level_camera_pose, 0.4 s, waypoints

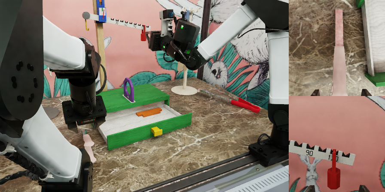R 34 93 871, -48 -25 84, 87 1 50, 48. L -165 312 517, -15 90 41, 92 -2 39, 47. Camera 410, 0 38 92, 100 0 0
R509523468452475584587501550048 L459578379485590541592498539047

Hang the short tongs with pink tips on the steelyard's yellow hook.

R509523468453474584587501549047 L458585382485590541593498538047
